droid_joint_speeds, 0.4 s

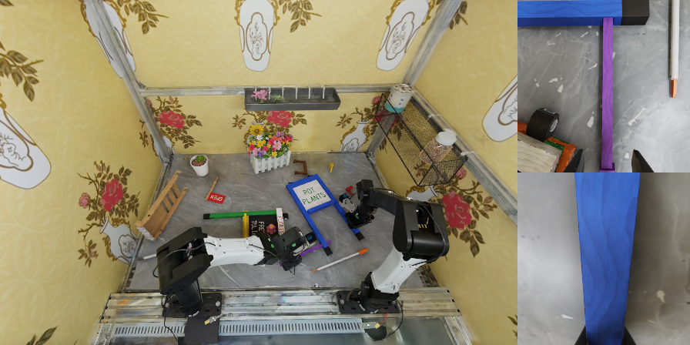R joints -9 100 56 -43 -1 -30, 292 -339 18, 4 2 -100, 38 -93 0, 20. L joints -70 96 55 -16 -3 2, 153 -63 70, 25 -47 -85, -93 -37 -6, 37. Camera -140 64 889, 65 0 -76, -1 -100 -1

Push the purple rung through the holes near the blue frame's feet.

[0.00, 0.00, 0.00, 0.00, 0.00, 0.00, 1.00, -0.01, -0.68, -1.14, 0.77, -0.02, 0.01, 0.56]
